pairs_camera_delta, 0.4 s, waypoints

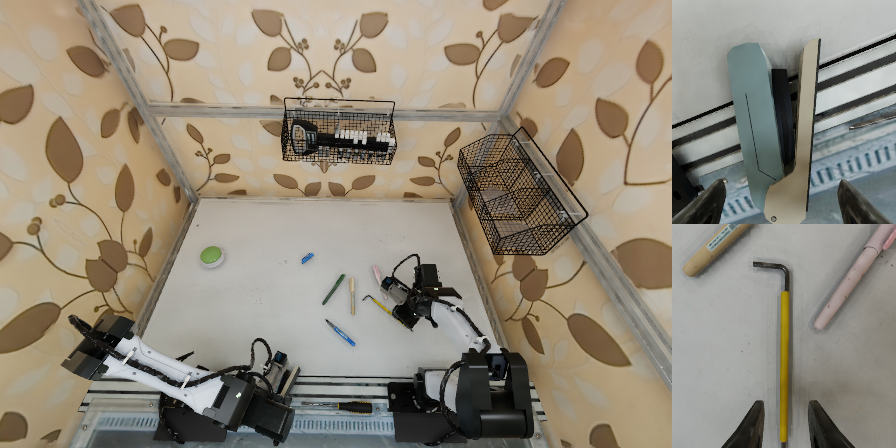R 196 276 878, -29 39 87, 67 -57 48, 33. L -167 449 710, 10 46 88, 92 28 -26, 81. Camera 902, 1 -63 -77

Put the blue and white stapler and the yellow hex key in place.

R: position x=-1 y=+0 z=+0 rotation rx=+0.1 ry=-0.2 rz=+0.1 grip=+1 | L: position x=+1 y=-5 z=+1 rotation rx=+2.1 ry=-0.6 rz=-0.8 grip=+1
